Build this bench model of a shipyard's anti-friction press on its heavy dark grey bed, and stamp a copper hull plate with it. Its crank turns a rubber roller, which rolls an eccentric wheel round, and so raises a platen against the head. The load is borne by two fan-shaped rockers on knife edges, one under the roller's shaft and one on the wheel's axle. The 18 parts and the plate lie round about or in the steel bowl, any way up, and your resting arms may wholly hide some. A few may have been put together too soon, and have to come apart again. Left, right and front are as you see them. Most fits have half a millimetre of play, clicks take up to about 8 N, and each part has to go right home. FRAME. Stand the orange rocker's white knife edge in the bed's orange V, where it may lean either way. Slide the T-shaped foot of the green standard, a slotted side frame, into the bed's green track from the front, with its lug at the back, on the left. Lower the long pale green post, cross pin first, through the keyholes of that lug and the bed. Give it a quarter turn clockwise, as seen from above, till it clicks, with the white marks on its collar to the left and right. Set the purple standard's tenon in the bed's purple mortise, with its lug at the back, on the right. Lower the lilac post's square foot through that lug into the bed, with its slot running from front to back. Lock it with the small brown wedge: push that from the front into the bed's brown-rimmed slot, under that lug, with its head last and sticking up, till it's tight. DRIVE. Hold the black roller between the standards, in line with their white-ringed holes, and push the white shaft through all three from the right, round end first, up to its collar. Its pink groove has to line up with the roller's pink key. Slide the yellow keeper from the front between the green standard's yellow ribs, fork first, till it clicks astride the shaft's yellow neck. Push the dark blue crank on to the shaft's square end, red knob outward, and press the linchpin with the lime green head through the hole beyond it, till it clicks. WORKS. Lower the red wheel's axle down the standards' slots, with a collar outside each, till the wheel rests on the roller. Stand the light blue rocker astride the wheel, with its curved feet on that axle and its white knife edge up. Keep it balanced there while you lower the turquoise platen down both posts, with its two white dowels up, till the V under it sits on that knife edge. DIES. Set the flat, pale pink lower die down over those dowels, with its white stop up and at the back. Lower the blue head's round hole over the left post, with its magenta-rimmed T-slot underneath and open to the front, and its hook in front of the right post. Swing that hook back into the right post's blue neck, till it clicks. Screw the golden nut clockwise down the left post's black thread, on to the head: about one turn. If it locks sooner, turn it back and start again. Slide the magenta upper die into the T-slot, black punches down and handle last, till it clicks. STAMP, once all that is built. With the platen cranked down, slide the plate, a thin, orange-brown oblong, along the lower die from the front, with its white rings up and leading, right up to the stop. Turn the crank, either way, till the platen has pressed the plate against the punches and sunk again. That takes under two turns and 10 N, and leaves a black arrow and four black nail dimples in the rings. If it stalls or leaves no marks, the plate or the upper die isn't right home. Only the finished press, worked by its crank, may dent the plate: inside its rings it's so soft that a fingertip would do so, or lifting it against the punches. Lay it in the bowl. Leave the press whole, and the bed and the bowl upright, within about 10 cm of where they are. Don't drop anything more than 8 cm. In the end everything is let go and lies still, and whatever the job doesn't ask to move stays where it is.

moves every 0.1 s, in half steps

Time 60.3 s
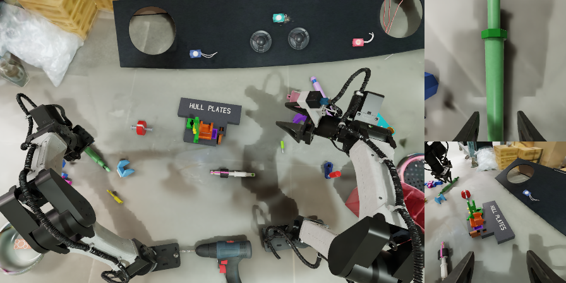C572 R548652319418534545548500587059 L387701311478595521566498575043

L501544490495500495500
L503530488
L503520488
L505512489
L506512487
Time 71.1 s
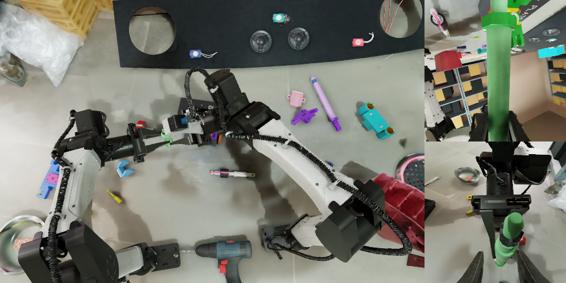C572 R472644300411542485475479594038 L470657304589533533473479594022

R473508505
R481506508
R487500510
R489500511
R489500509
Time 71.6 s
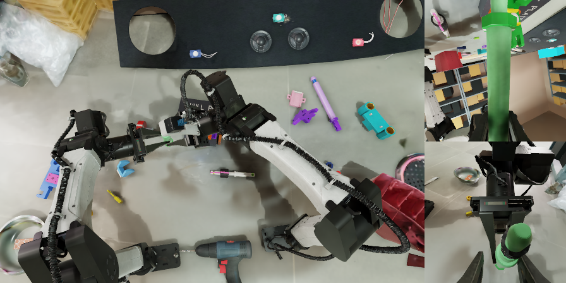C572 R470645300411542486475479594038 L470657304589533533473479594022

R489500509
R491500507
R494500503
R496498502
hold
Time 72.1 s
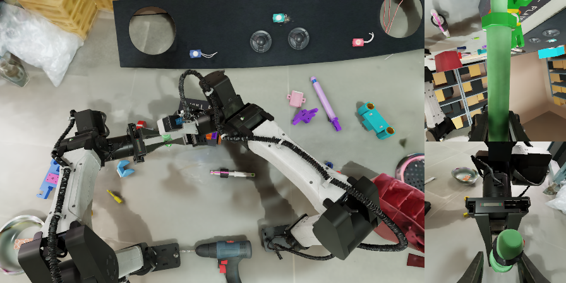C572 R469645301410542487476478594038 L470657304589533533473479594022

hold
hold
hold
R500500500498500500462
R500500500498500500462
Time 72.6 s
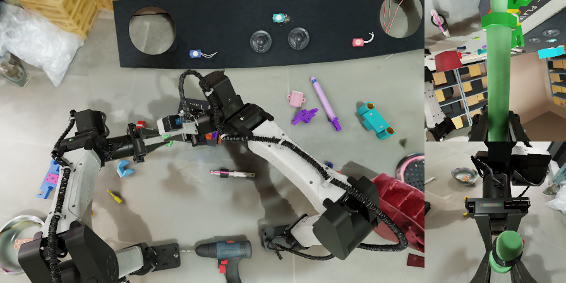C572 R469645301410541487476478594021 L470657304589533533473479594022

R500500500498500500479
R500500498498500500479
R500500500498500500479
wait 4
L500500500500500498515
L500500500500500498515
L500500500500500498514
R502494498
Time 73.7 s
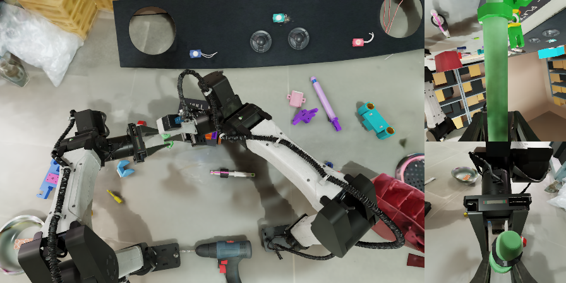C572 R469647301410542486476480595021 L470657304589533533473478594035

R502488496
R502488496
R502488496 L488494480496502498500
R502488496 L479488461494506497500
R502490496 L461480459492504497500
R502490496 L446482461489502495500
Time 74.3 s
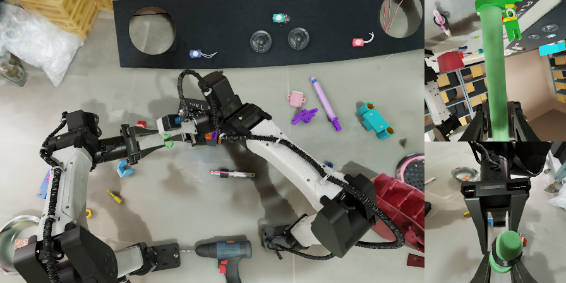C572 R469647301410542486476481595021 L465653302588533533475473593036

R502490496 L451496474487500492500
R502490496 L460506483487498494500
R502490496 L482510486487500494500
R502490496 L492510487487502494500
R500492498 L497512488485502494500
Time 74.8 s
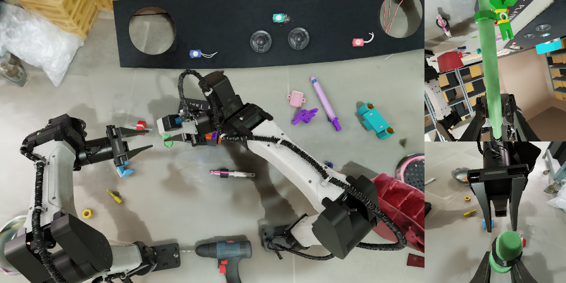C572 R469645301410542487476480595022 L459651301588532535474472592036

L497514490483500494500
L497514490483500494500
L497514490485500494500
L497514492486500496500
L499508494490500497500
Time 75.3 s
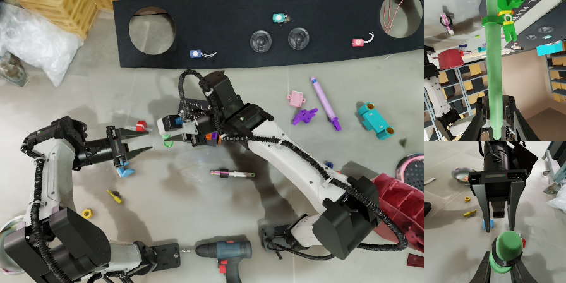C572 R469645301410542487476479595022 L459653300589532533473477594036

L501504494494500499500
L500504496
L500504498
L500504498
L500504498
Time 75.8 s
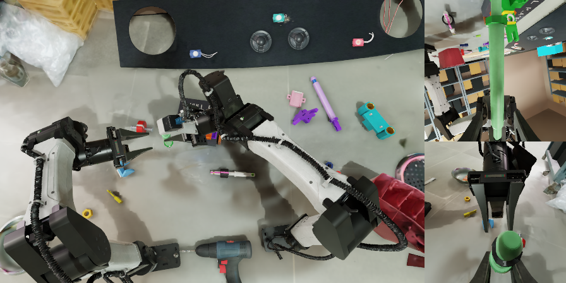C572 R469645301410542487476479595022 L459653300589532532474478594036

hold
hold
hold
R509490507493506493490 L496502502517504508500
R516482514485512488490 L490502503536506517500
R530464554480530485490 L485500504559510527500
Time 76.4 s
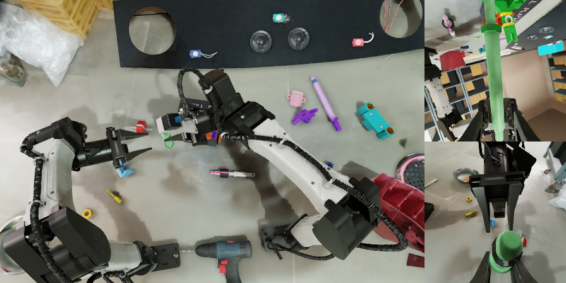C572 R469644300411543486476481595021 L458653300589533533475475593036

R541458594474546485490 L481498506578514538500
R554474634472560484490 L483494504587518545500
R558498654470564484490 L483488506595520548500
R547542643471556486490 L485490506595520550524
R537566625473548489490 L485494508595522550524
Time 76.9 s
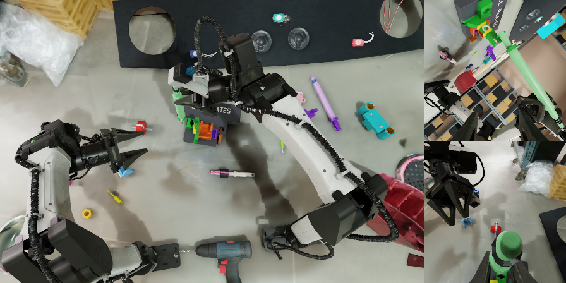C572 R478633322411545508505491599022 L455653300585535540494432573053

R524578586481532492490 L485494508592522552513
R513572560491522495490 L485492510594522554500
R505562539496514498490 L485490510594522556500
R505564529494512497490 L484488512594522558500
R505558527495510495490 L484488514593524560500
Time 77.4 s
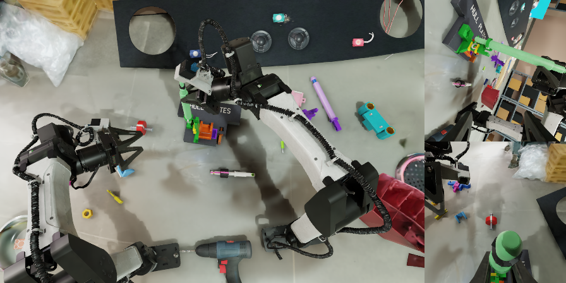C572 R480642327413549512512498599022 L453653300580537547522409534059

R505552527495510495490 L484490514593524560500
R505544527497510496490 L484490514593524562500
R505544527497510496490 L484490514593524562500
R505542525497510496490 L482486514593524564500
R505538525496510498490 L482484516593522566500
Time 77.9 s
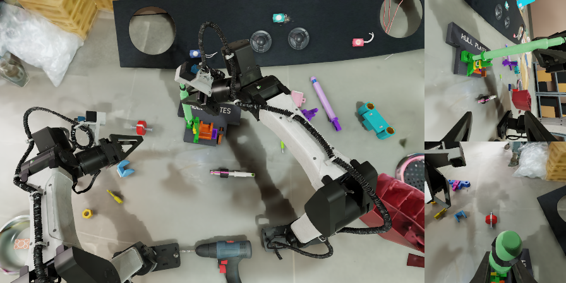C572 R480644327414549512512498599022 L451654300576538553551415489059

R505538525496510498490 L482484516591522565500
R505536525496510498490 L482484516591522567500
R505530523496508498490 L479484520590524569500
R504520519498506498490 L479484520590522569500
R503510510 L480482518588522569500
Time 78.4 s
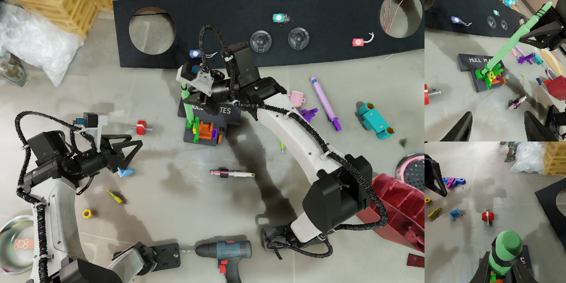C572 R481648330415550514516499599022 L448654301571538560570448450059

L480482516586520569500
L482480516577518564500
L484480514568516557500
L487482510551510543500
L489484507538506533500
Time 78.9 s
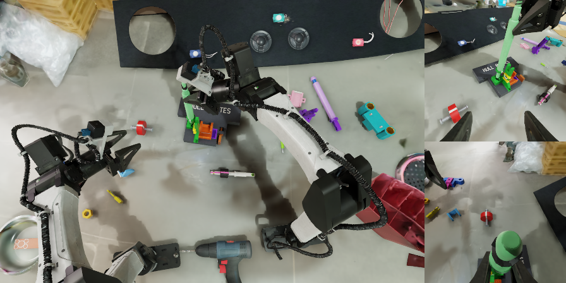C572 R481648331415550515517499599022 L446655302566536565573485434059

L493484505529504524500
L495482507524504519500
L495482507520502515500
L495482507519502512500
L495482507519502512500
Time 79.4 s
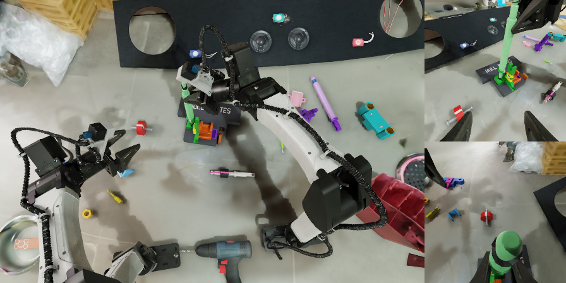C572 R481648331415550515517499599022 L446654302565536566573493432059

L495484505517502510500
L497488506511500507500
L500494504508500503500
hold
hold
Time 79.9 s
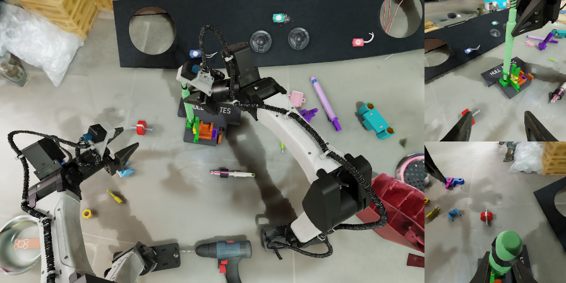C572 R481648331415550515517499599022 L445653303564535569573501432059

hold
hold
hold
R500502498
R500506500
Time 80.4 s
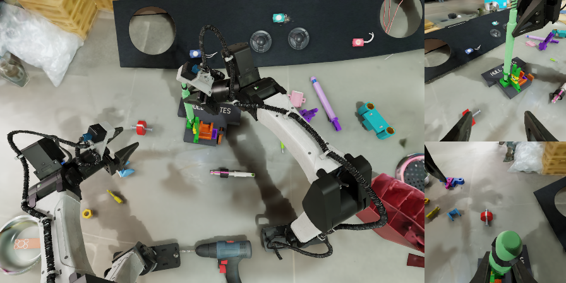C572 R481649330415550515517499599022 L445653303564534569573501432059

R500510500
R500510502
R500510504
R500508504500498500490
R500510504
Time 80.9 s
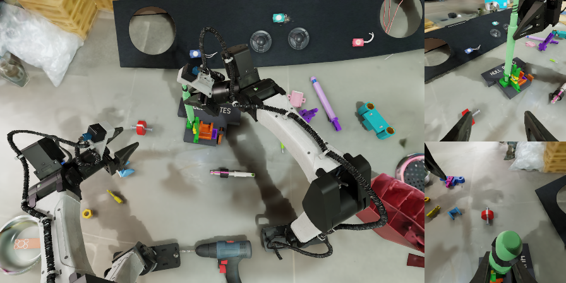C572 R481650330415551514517500599022 L445653303564534569573500432059

R500514504
R500518504
R500520504
R500524502498500500490
R502528502
R502526502
R502520502
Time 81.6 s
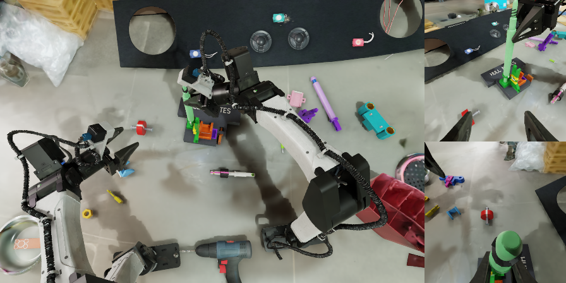C572 R481652330415550515516499599022 L445652303564534569573500432059

R502516502
R502516502
R502516502
R502516502
R502516502
R502514500
R502510500
R504506500
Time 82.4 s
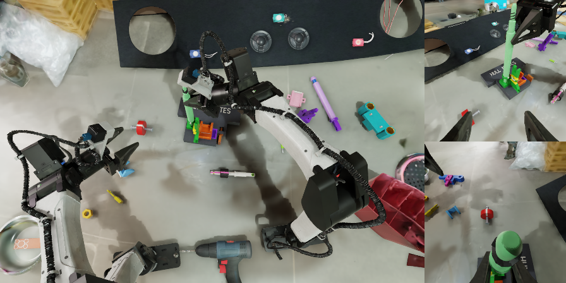C572 R481653330415550514516500599022 L445652303564534569573500432059

R502504500
R502504498
R502502498
R502502498
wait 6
R502502502
R500504504500500500490
R502512502498500498490
R502520502497502496490
R504526502
R504532502
R504536502
R502540504
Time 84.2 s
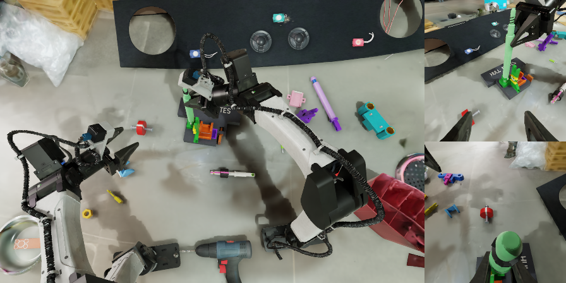C572 R481655331415550514516499599022 L445652303564534569573500432059

R502546502
R502550500495502495490
R504544497495502495490
R505536495493504493490
R503530494493504493490
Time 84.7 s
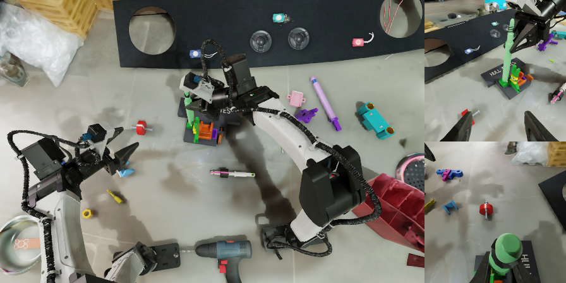C572 R481660331415551514516500599022 L445652303564534569573500432059

R503530494493504493490
R503530494493504493490
R503530494493504493490
R503530494493504493490
R503530494493504493490
R503530494493504493490
R503530494493504493490
R503530494493504493490
R503530494493504493490
R503530494493504493490
R503530494493504493490
R503530494493504493490
R500516502497506496490
R497502510500510496490
R498498516500528498490
R499496522502546500490
R503496523502558498490
R505498523502566498490
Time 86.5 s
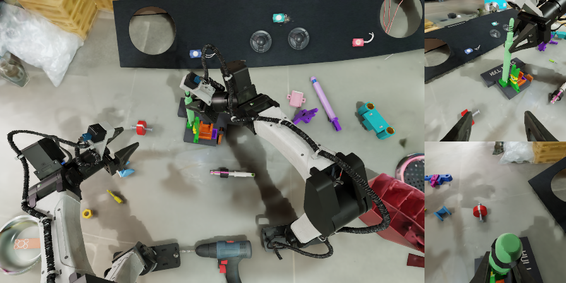C572 R482660332418551527531501595022 L445652303564534569573500432059

R509500521500568498490
R512502520500568498490
R514504518500568498490
R518506516500568498490
R520506515500568498490
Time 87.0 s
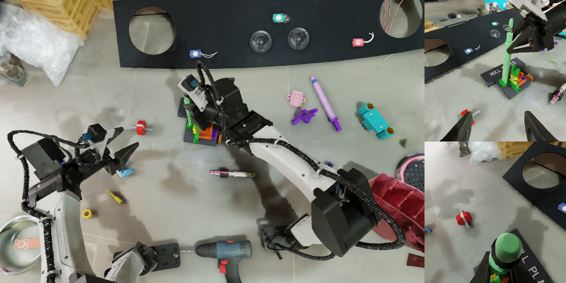C572 R481660332430551550559501581022 L445652303564534569573500432059

R523508513498568498490
R525510511498568498490
R527512509498568498490
R528512505498568498490
R530512504498568496490
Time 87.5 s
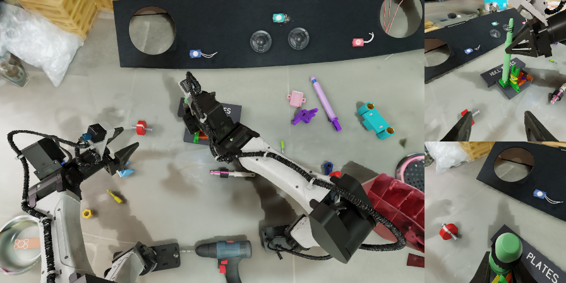C572 R482660332454551572585501553022 L445652303564534569573500432059

R530514502499566494490
R526512501499566494490
R528514499497564492490
R529514497497564492490
R531516494495564491490
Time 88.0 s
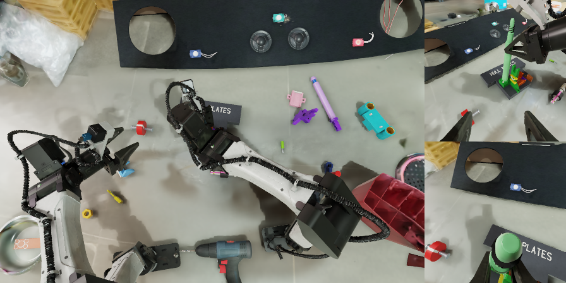C572 R483660332480551583597502522022 L445652303564534569573500432059

R531516490495564489490
R532516488497562490490
R532516484497560490490
R526514483497556490490
R522512485497550490490
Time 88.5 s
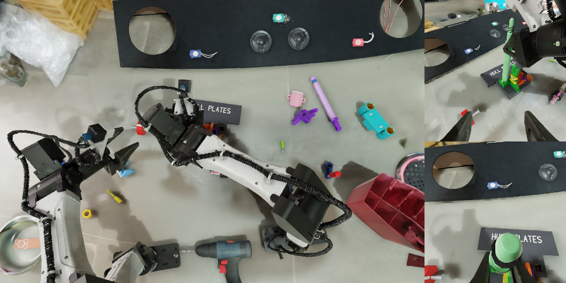C572 R483660333508552585599501489022 L445652303564534569573500432059

R509508489499536494490
R497504494500524496490
R497504494500514496490
R499504492500508496490
R501504492502506498490
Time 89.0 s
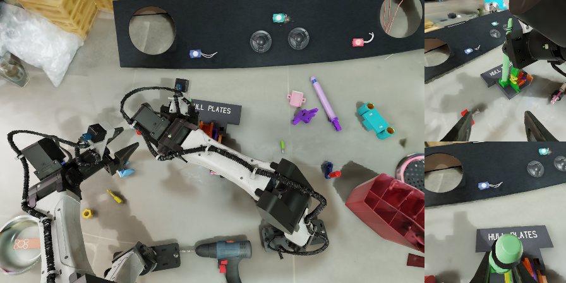C572 R483660333518553583598500479022 L445652303564534569573500432059

R501504494502506498490
R501504494502506500490
R501504494502506500490
R501504494502506500490
R502504496
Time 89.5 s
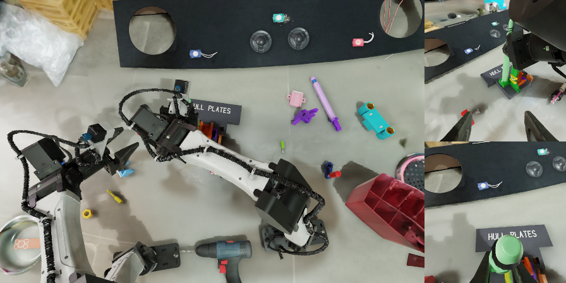C572 R482660332519552583598499478022 L445652303564534569573500432059

R502504498
R502504500
R502504500
R502504502
hold
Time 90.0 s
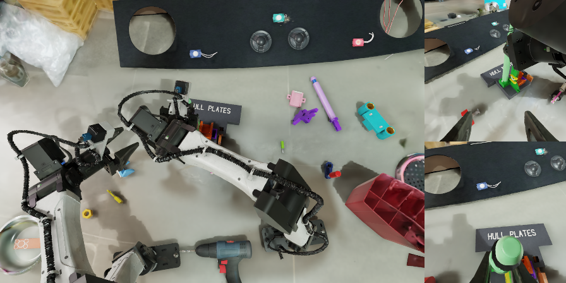C572 R483660331520552583597500476022 L445652303564534569573500432059

R500504500
R498504500
R498504500
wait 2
R498502500
R498500500
R498500500500500500523
R500500500500500500523
R498500500500498498520
R496480502
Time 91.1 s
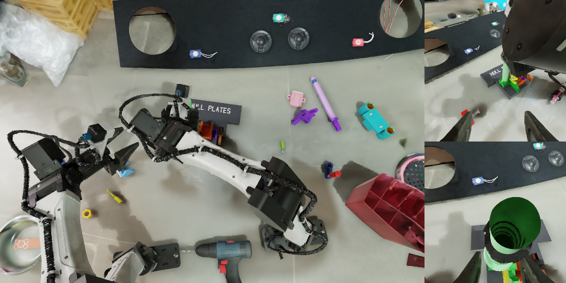C572 R483665331523553581597497474043 L445652303564534569573500432059

R494466503505494505500
R495464505505496505500
R499460490504496502500
R503456474502500500500
R499446460
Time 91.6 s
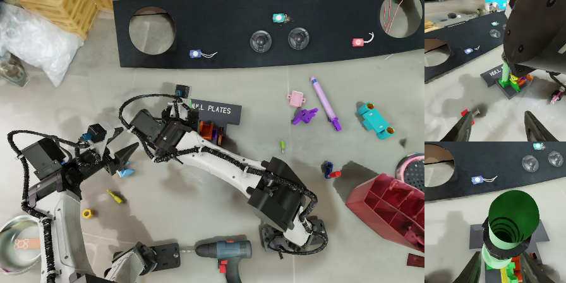C572 R484665330524554581597495475043 L445652303564534569573500432059

R493434445
R484428452509498509500
R484430464511498511500
R496440483511502509500
R502446496511504509500
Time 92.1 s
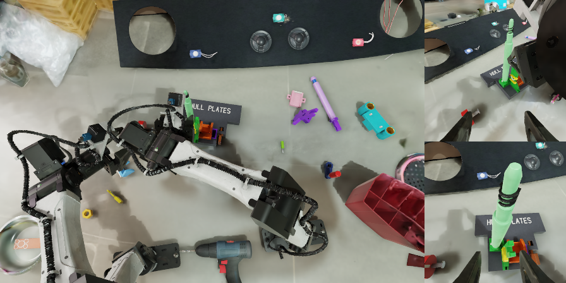C572 R480661322521555581597495478043 L445652303564534569573500432059

R504452500511504507500
R504454500509504507500
R504454500509504507500
R502454500511504507500
R502460500509502507500
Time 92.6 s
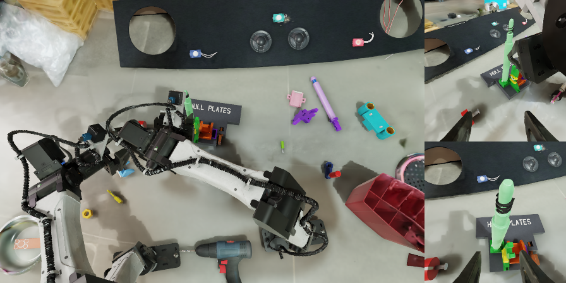C572 R480658322521554582597497477043 L445652303564534569573500432059

R502472498507502505500
R500484498
R498496500
R498504500
R498506500
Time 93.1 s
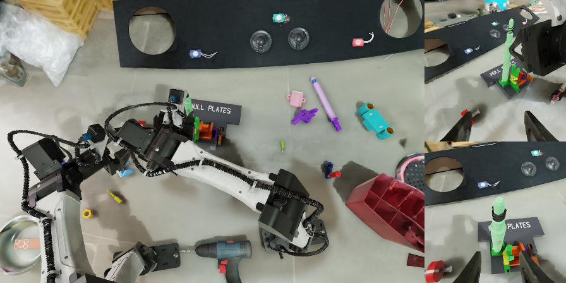C572 R481654322520552583597500476043 L445652303564534569573500432059

R498506500
R498506500
R498504500
R500504500
R500504500
R500504500
R500504500
R520508484484488486500
R540514467471476474500
R580518453449462459500
R613520447433454452500
R626520455423450452500
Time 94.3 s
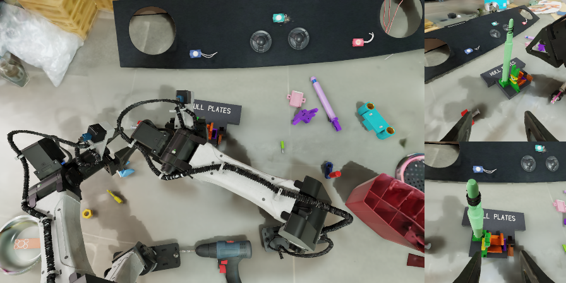C572 R492653317518564575598481492043 L445652303564534569573500432059

R632530462417448454500
R621542462412442461500
R612552457407438467500
R604552458406434480500
R598546458406432495500
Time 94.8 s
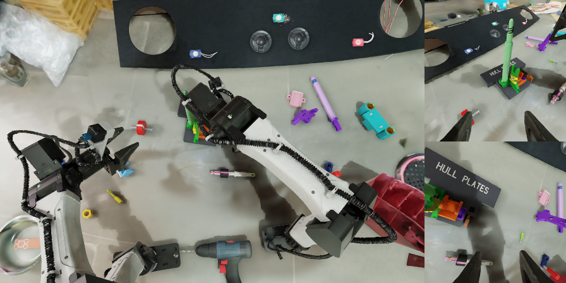C572 R518656316519588543590467528043 L445652303564534569573500432059

R591536465413428518500
R584524470421426537500
R579512483442428559500
R575506495458430578500
R576508507483434589500
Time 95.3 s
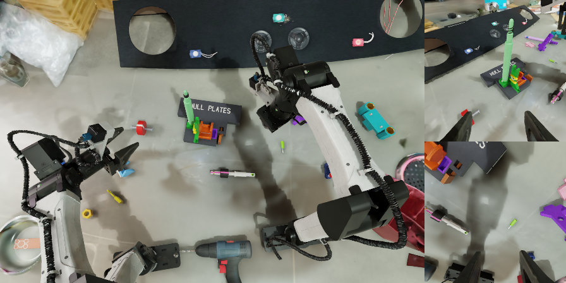C572 R545660317493599508581501559043 L445652303564534569573500432059

R575512515505440595500
R574522521527446592500
R573532527543452590500
R574540541563460580500
R578540554580468572500
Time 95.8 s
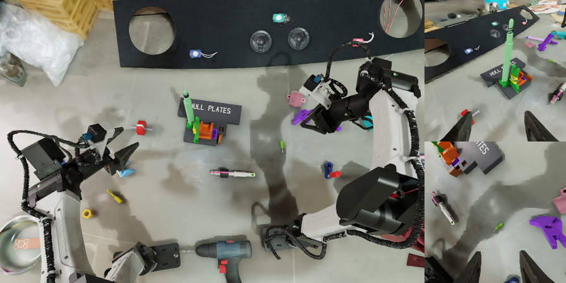C572 R571665320451586516564523573043 L445652303564534569573500432059

R584546559589474559500
R589548563597482550500
R577558562586486541500
R563564558574490535500
R533554544553494529500
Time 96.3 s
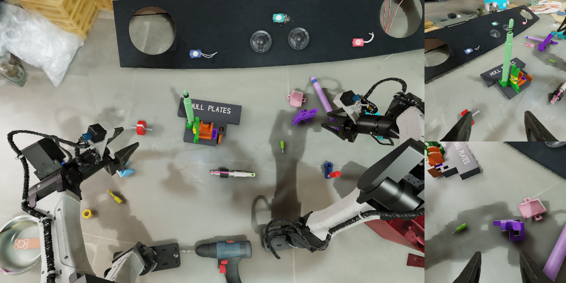C572 R591680327434563541557506582043 L445652303564534569573500432059

R512540534537498527500
R499514524528500521500
R492502517522500521500
R491498511515502522500
R489498509513502522500
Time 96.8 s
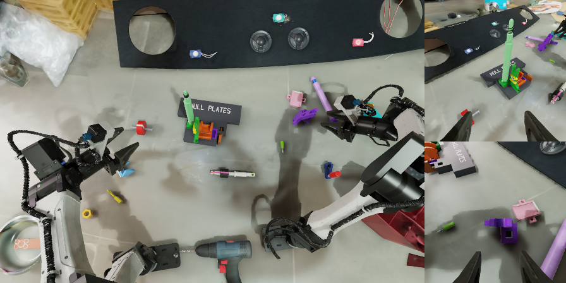C572 R593683329432558544554500584043 L445652303564534569573500432059

R489500509513502522500
R491500509511502522500
R491498507510504519500
R493494505510504517500
R493488505508504513500
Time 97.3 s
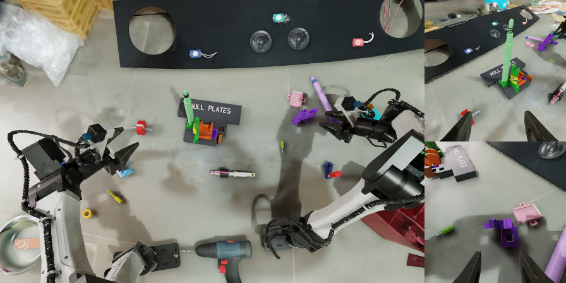C572 R592684330429552547555500584043 L445652303564534569573500432059

R495488505507502509500
R496494503503502504500
hold
hold
hold
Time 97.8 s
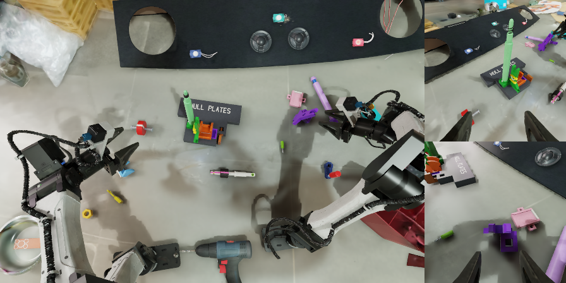C572 R591683331427549549555500583043 L445652303564534569573500432059

hold
hold
R490506513
R479514528
R472518529
R467518526
